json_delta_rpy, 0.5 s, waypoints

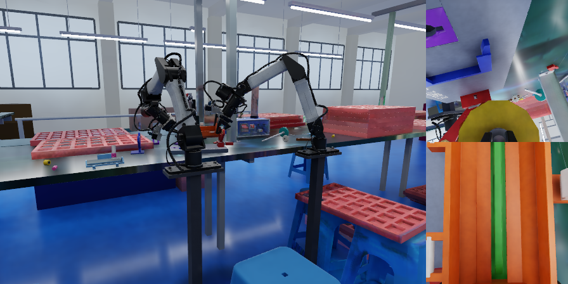R 324 57 105, 35 42 -84, 93 -28 25, 68. L 379 237 97, -1 -74 -67, 94 -24 25, 10. Camera -882 649 288, 89 -42 -18, -43 -90 0

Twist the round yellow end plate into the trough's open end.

{"right": {"position": {"x": 0.2, "y": -0.7, "z": -0.2}, "rotation": {"roll": -0.2, "pitch": -0.1, "yaw": -0.1}, "grip": 0.30}, "left": {"position": {"x": -9.4, "y": -15.6, "z": 6.9}, "rotation": {"roll": -0.8, "pitch": 0.3, "yaw": -0.6}, "grip": 0.00}}
